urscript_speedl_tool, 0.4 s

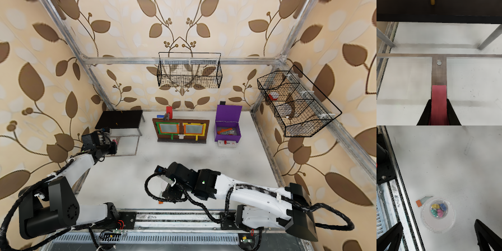R -88 636 184, -59 77 23, 36 0 93, 92. L -447 701 419, -4 72 69, 100 0 5, 14. Camera 801, 0 78 63, 100 0 0

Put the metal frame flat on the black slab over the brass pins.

speedl(in_tool([0.000, 0.000, 0.000, 0.00, 0.00, 0.00]), a=5) # right
rq_move(16) # right
speedl(in_tool([0.167, -0.013, -0.094, -0.04, 0.00, 0.02]), a=5) # left
rq_move(255) # left
